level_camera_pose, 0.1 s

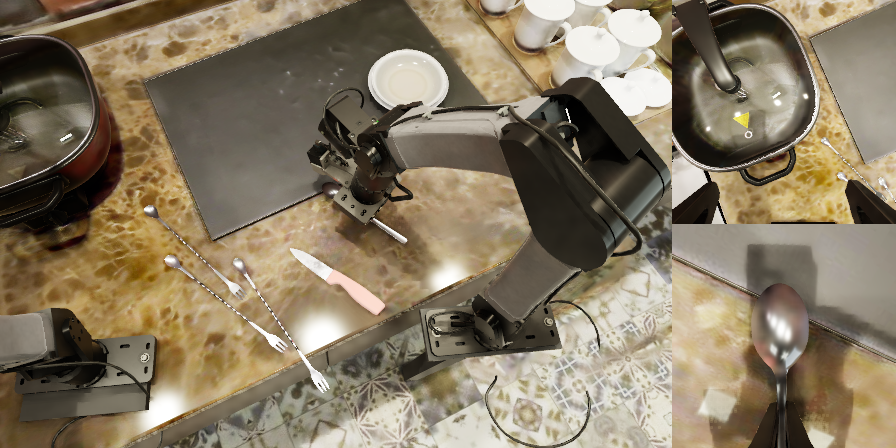R 45 697 339, -11 99 9, 62 -1 79, 7. L -441 398 347, -5 89 45, 100 2 7, 92. Camera 713, 0 91 40, 100 0 0
R511674335489599509562499579007 L390600337495589545600502507092

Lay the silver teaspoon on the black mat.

R510660340490599508565500576000
